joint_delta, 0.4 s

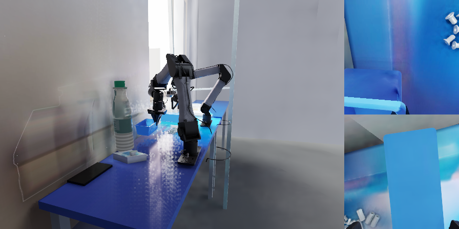R joints 13 58 47 -56 3 27, 221 -261 127, 37 4 -93, -22 -97 -13, 92. L joints -47 104 77 -54 -1 44, 257 48 76, 12 -9 -99, -99 1 -12, 3. Camera -152 1117 350, 27 -94 -19, -96 -28 0

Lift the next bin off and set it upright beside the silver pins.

R526491438590578471501 L498513514439477502497
